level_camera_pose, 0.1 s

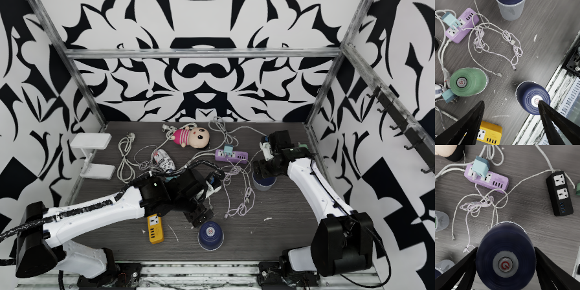R 192 715 452, -11 91 41, 97 1 24, 81. L -47 700 302, 41 87 28, 55 1 -83, 88. Camera 883, 0 78 63, 100 -1 0
R548679363489591541597501524081 L488675326541587528555501417088

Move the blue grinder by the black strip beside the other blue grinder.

R544676357484588545595500532068 L485676334538588529560501420090
